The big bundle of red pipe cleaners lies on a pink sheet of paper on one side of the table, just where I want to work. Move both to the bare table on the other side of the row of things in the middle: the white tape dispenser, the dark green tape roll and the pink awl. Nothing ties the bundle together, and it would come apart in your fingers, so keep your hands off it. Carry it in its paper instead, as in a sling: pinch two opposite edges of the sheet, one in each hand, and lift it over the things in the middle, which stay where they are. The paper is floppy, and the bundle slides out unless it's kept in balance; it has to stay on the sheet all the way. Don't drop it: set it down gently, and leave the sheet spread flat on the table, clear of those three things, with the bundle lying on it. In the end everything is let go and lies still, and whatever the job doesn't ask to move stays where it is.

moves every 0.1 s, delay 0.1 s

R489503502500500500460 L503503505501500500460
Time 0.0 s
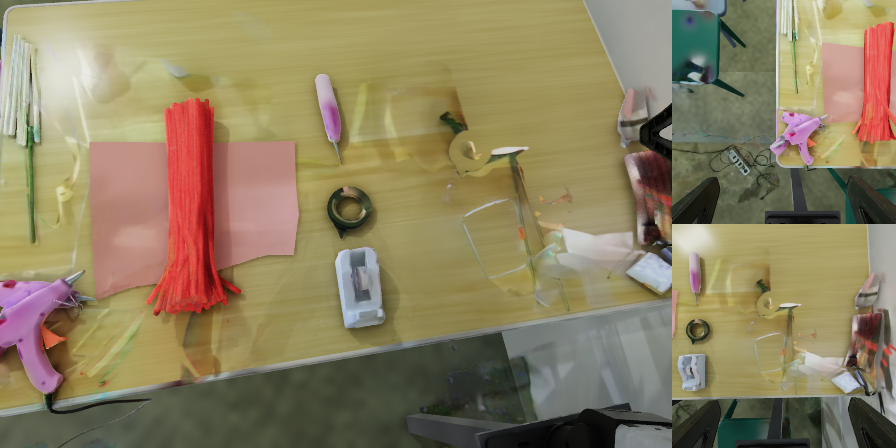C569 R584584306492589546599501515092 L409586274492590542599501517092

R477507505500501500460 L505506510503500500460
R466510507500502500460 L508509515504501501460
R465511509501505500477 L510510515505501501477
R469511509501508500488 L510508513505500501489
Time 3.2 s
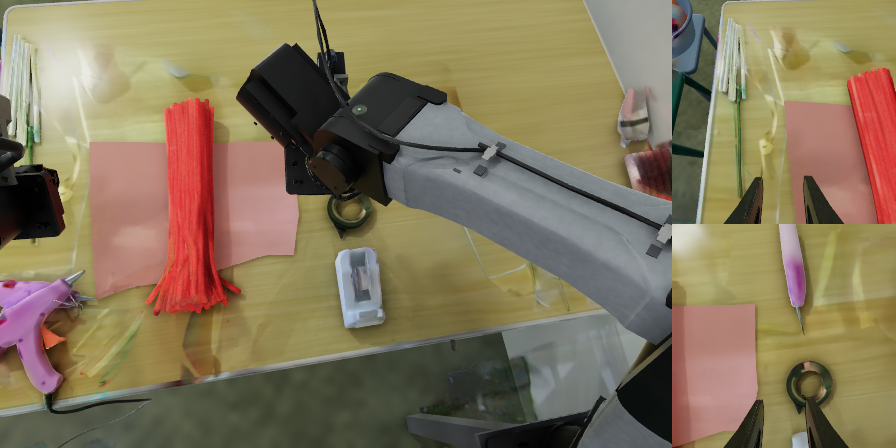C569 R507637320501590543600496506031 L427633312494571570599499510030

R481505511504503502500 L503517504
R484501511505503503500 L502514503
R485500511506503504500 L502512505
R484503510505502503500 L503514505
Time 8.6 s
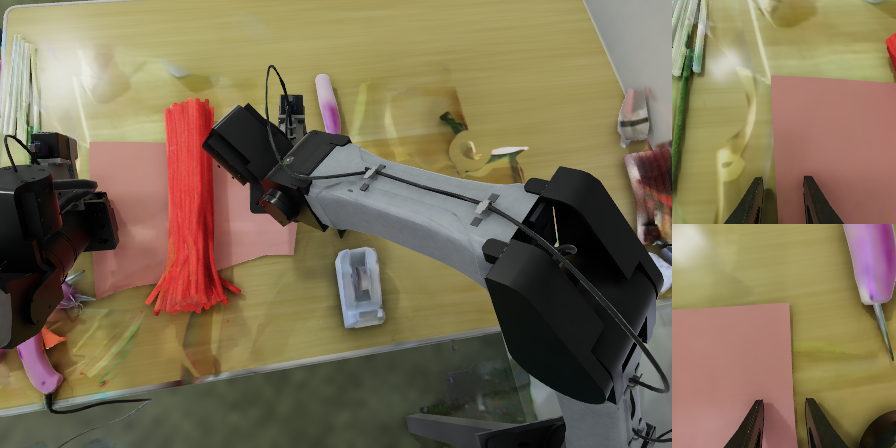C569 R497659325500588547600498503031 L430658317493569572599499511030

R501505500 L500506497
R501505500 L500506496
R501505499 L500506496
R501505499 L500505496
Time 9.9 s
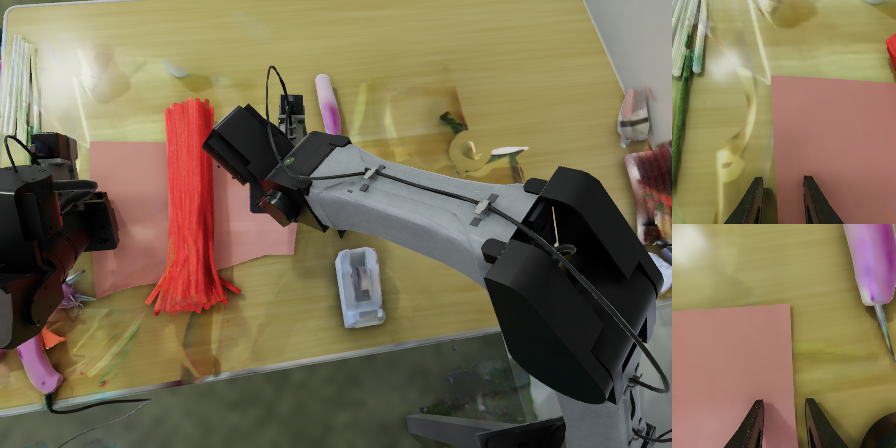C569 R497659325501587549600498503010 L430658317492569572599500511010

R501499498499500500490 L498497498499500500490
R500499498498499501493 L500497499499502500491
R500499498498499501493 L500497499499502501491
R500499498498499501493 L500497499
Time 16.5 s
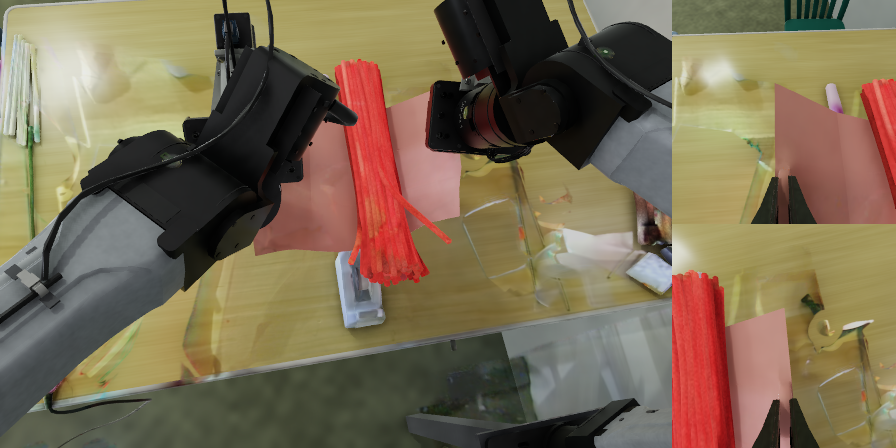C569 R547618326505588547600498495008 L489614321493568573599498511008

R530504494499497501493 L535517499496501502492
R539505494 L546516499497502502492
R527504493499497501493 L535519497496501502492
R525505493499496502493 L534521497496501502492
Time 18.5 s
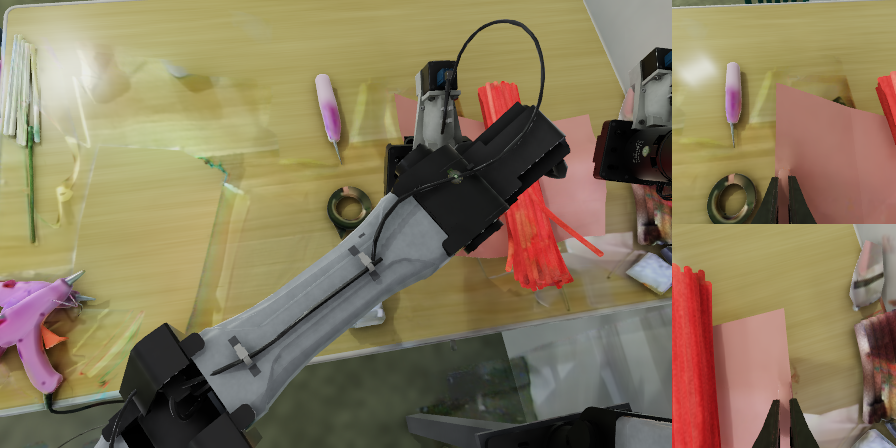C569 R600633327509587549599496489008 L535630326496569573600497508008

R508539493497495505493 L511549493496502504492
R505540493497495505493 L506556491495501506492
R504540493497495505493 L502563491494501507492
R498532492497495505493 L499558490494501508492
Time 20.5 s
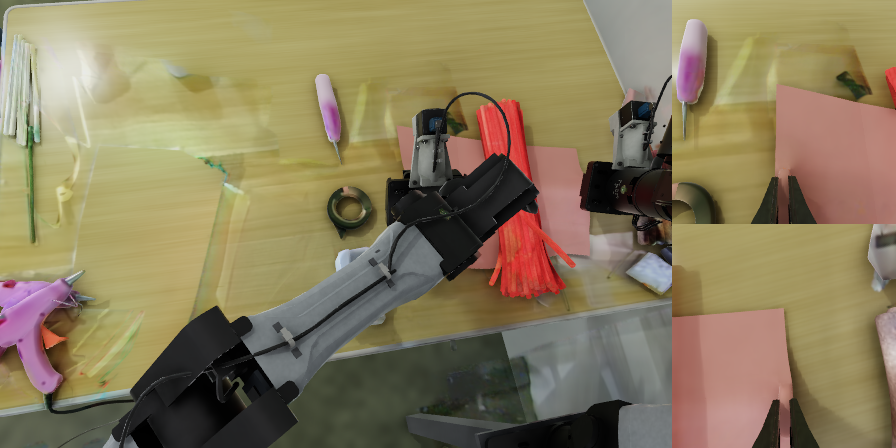C569 R608656326506588548600498491008 L539651325498568573600495507008

R493509494498498503493 L494526493496501506492
R495505496499498502493 L496521494497501505492
R496503498 L498515496498501504492
R497502499 L499509497498501503492
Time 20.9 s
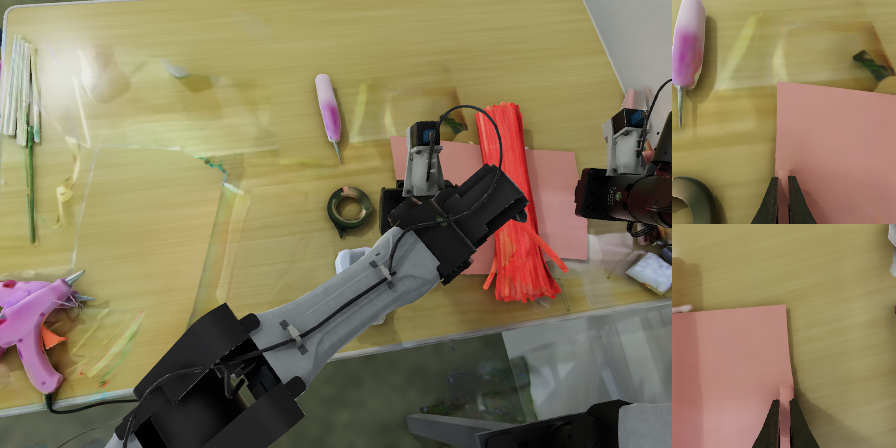C569 R606658325504588546600500492008 L538657324496570571600499507008

L499504498
hold
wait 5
L501498500
L501498500
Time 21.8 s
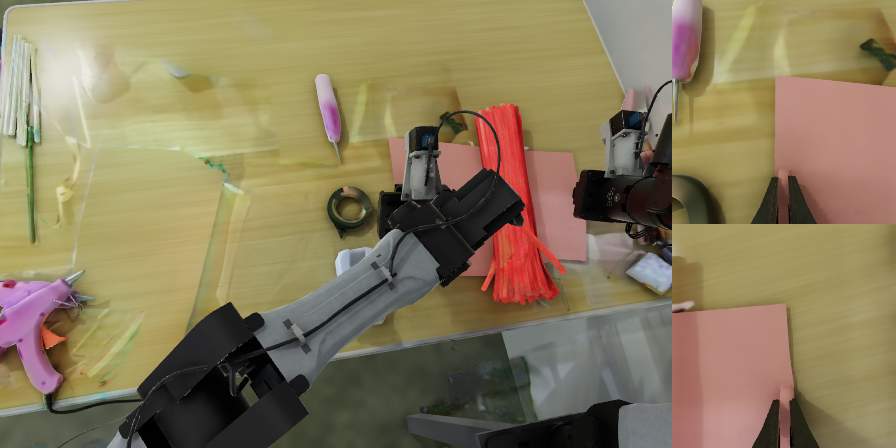C569 R606658325503589546600501493008 L537658324495571571600501506008

L501498501
L501498501
L502498501
L502499501
L502499501
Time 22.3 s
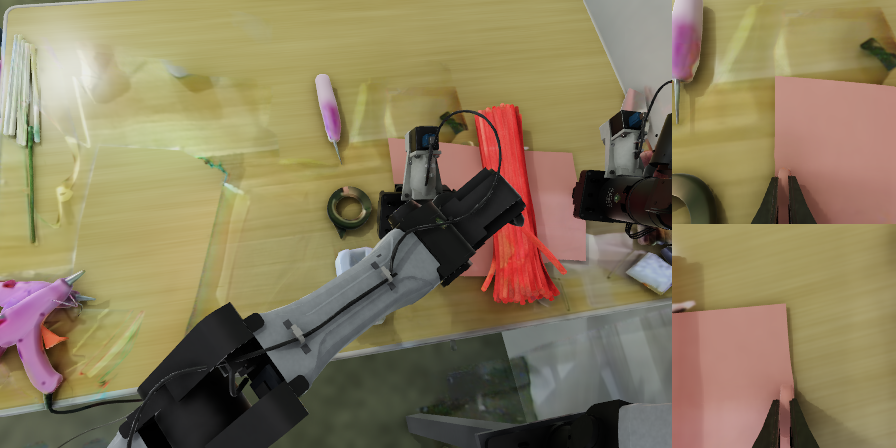C569 R606658325503589546600501493008 L537658324495571570600501506008

hold
hold
L501499501501497499492
R499500500500501500493 L501500500500494499492
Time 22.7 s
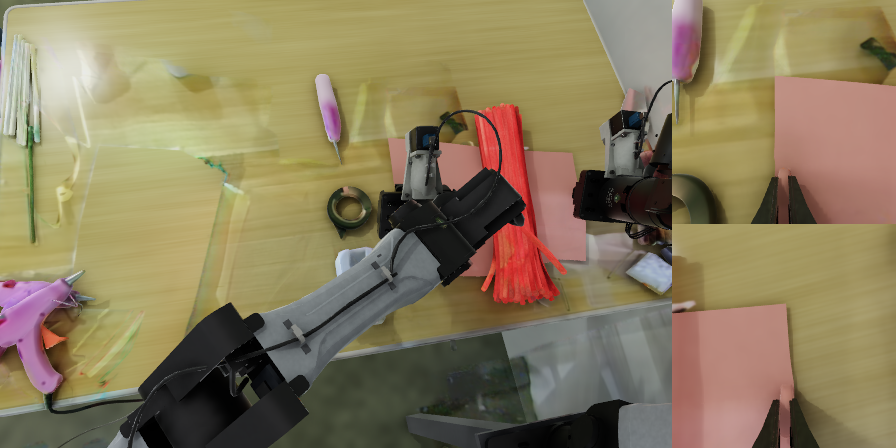C569 R606658325503589546600501493008 L537658324494571570600502506008

L501499500501494499492
L502499501502495497492
R500500499499501500523 L501499500502496497523
R500500499499501500523 L501499500502496497523
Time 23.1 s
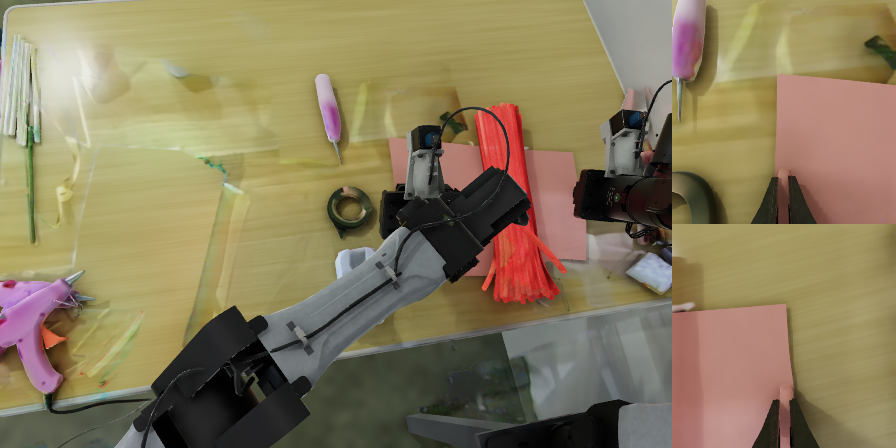C569 R606658325504588547600500493014 L537658324492571570600504508014

R499500499500501500516 L501500501502496497515
L503500500501497496500
R498500499 L503500500501497496500
R497500499 L502500500501497497500
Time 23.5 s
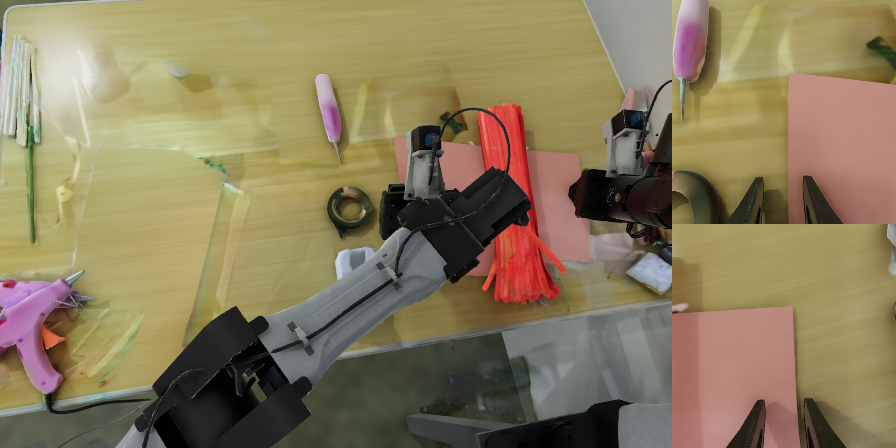C569 R607658325505588547600499492029 L537658324491571570599503509029

R497493499 L501492500501498497500
R498486498 L500485500
R499469498 L499470498
R502453500 L499454497
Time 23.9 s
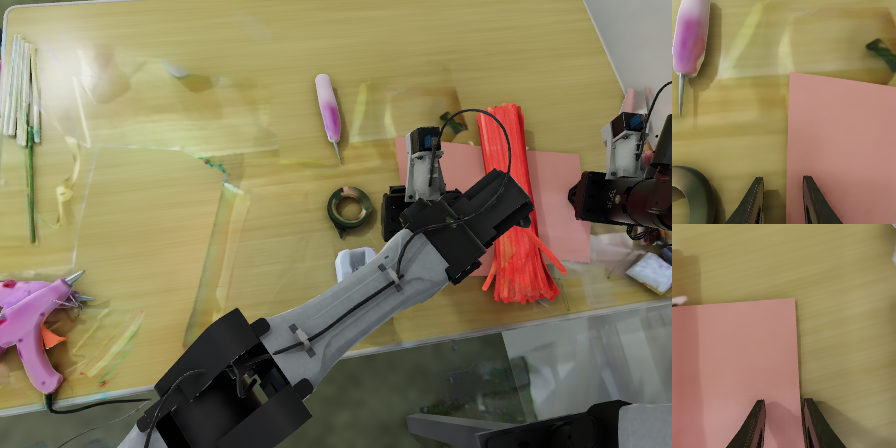C569 R606658321503591541600500491029 L537657322490572569599504511029

R508438504506500499500 L500440495502500497500
R511432504508499498500 L499431493504499496500
R514440498507499499500 L497433489504499495500
R514449494507498499500 L498428488506499493500
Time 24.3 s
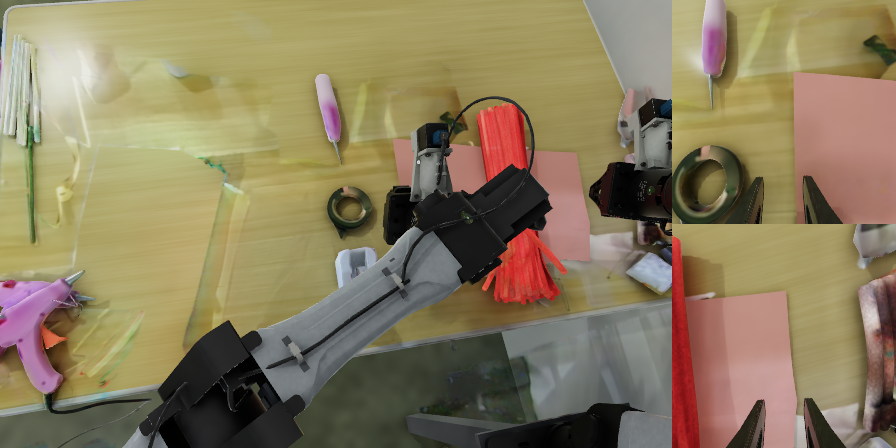C569 R608642318505591542599500489029 L537650318487574566599508510029

R508465498506497499500 L497435493507499493500
R503476503506497500500 L494449498506498495500
R500483507505497500500 L492466502504498497500
R501485506504497500500 L491476504503498499500
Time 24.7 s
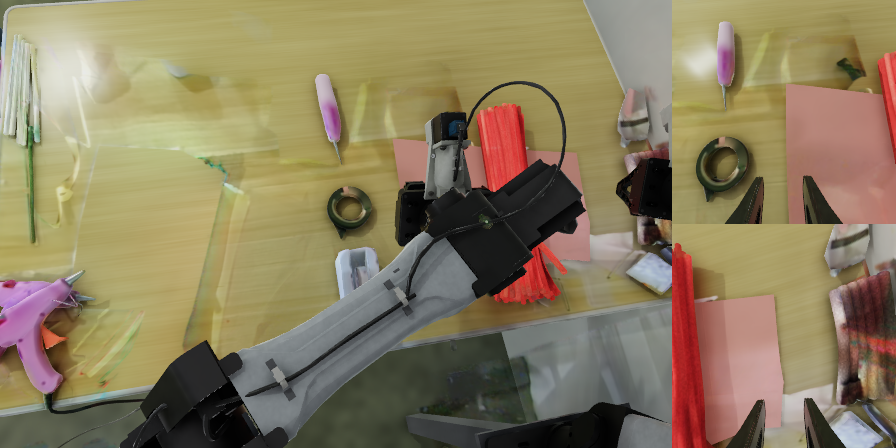C569 R610637316505590543599499490029 L538639315492573568600503509029

R501485506504498500500 L491477504503498499500
R501485506504498500500 L492476504504498498500
R501487505504498500500 L493476504504498498500
R500492503 L495478504504499498500
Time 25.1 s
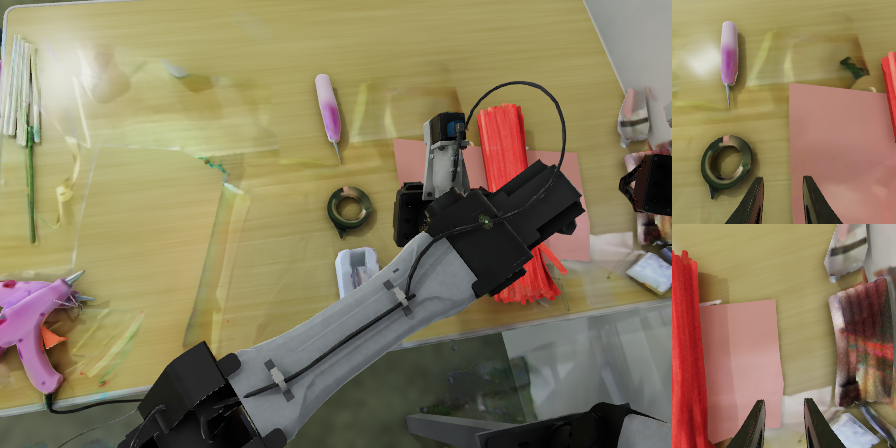C569 R610634318504589546600500491029 L537637315491572569599503510029

R500496501 L497485503503499498500
L498495501
L499503501
L499506500
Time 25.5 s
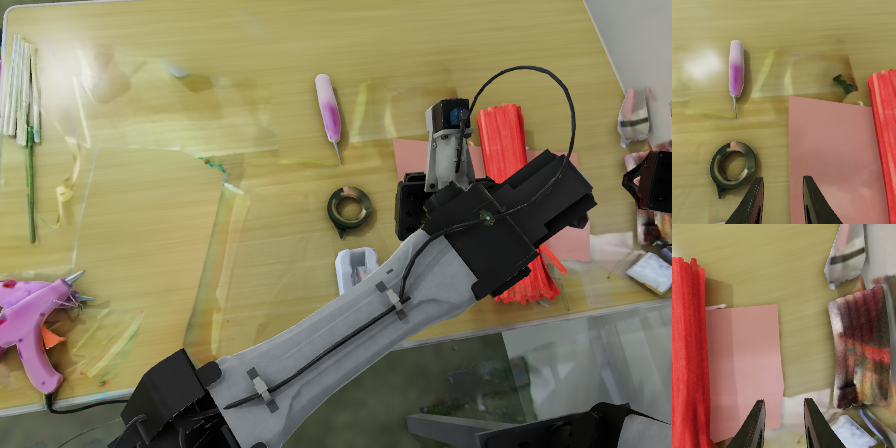C569 R610633318504588547600500492029 L537632315492570571599501510029

L500505500
L500505500
L500503501
L500503501
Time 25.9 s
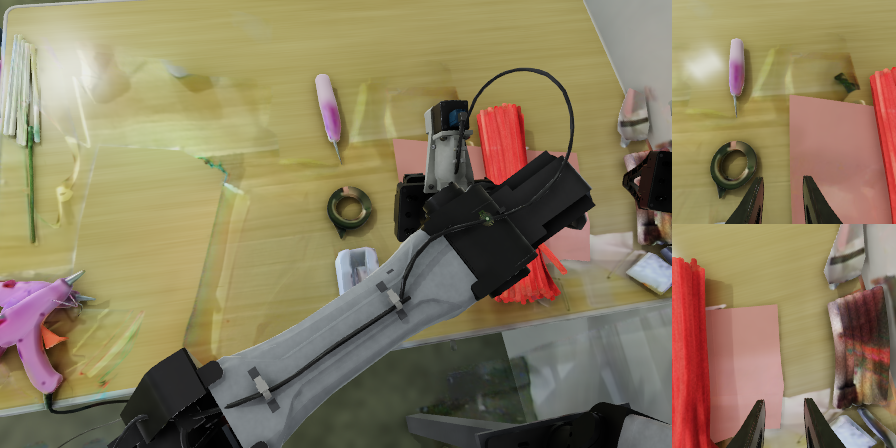C569 R610633318504588547600500492029 L537632315492570571599501510029

L500503501
L500503501
L500503500
L500503500
L500503500
L500503500
L500503500
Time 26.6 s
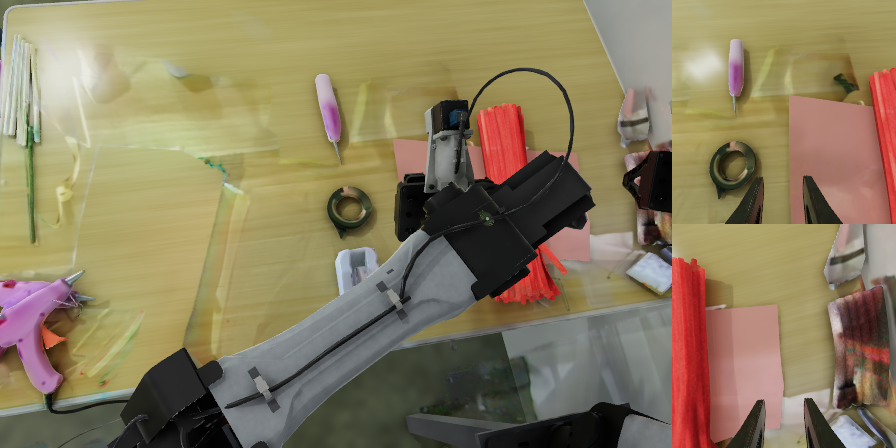C569 R610633318504588547600500492029 L537632315492570571599501510029

L500503500
L500503500
L500503500
L500503500
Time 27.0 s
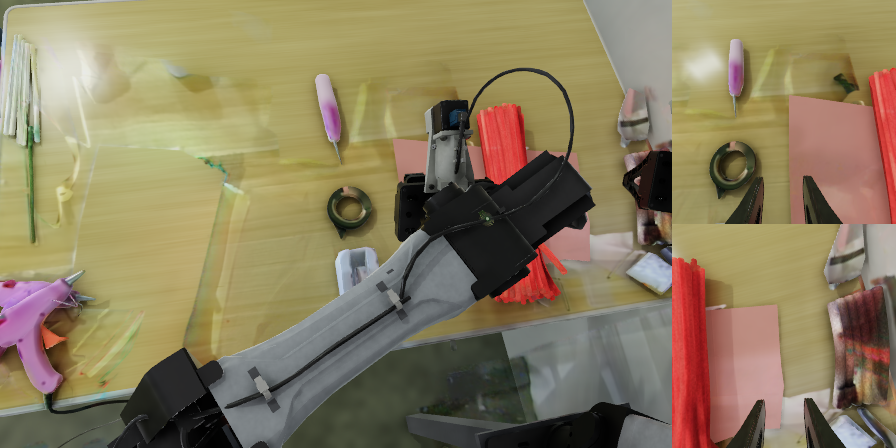C569 R610633318504588547600500492029 L537632315492570571599501510029

L500503500
L500503500
L500502500
L500502500
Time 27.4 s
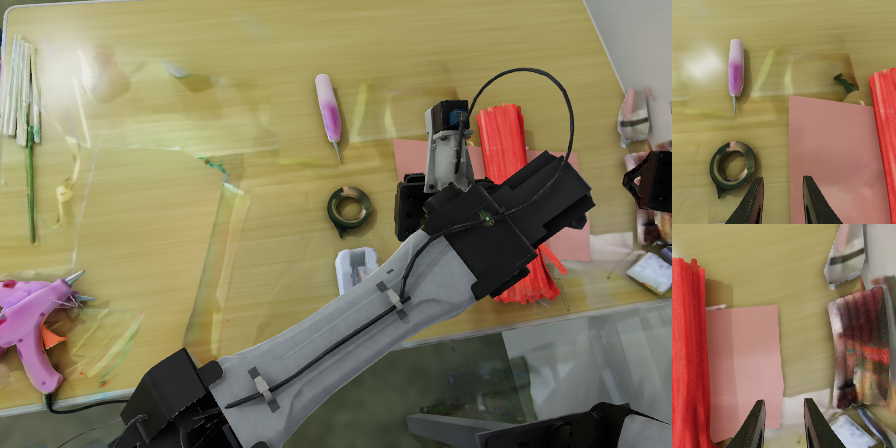C569 R610633318504588547600500492029 L537632315492570571599501510029

L500502500
L500502500
L500502500
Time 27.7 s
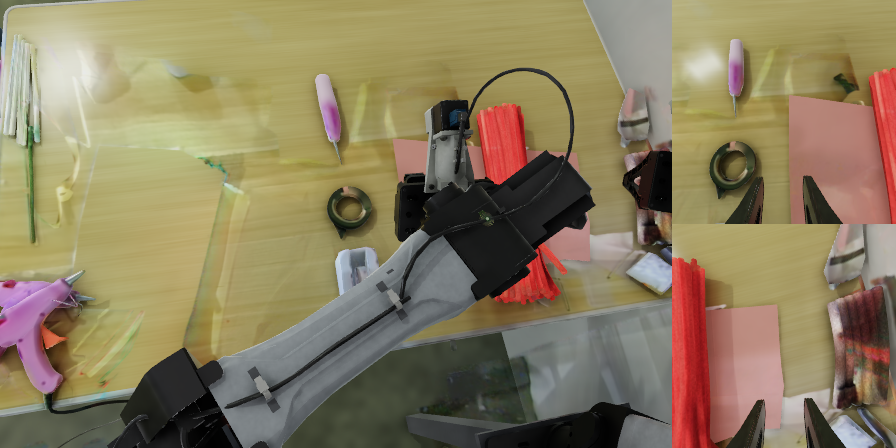C569 R610633318504588547600500492029 L537632315492570571599501510029

L500502500
done
